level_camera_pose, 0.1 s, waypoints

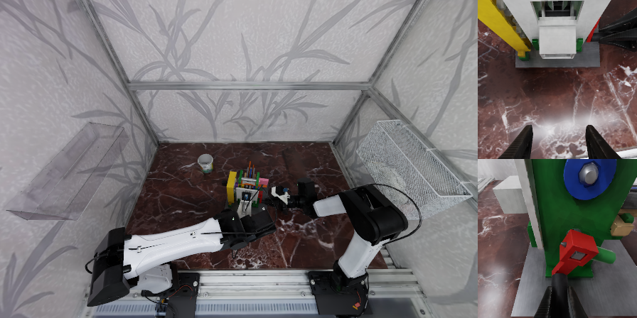R 135 739 357, -93 34 16, 17 -2 99, 16. L 18 644 224, 8 87 49, 99 0 -17, 53. Camera 800, 0 77 64, 100 0 0
R534685339407534516517498599016 L505661306508587549599500483053

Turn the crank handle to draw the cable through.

R533684337407534515517500599000 L504661306509587549599500483054
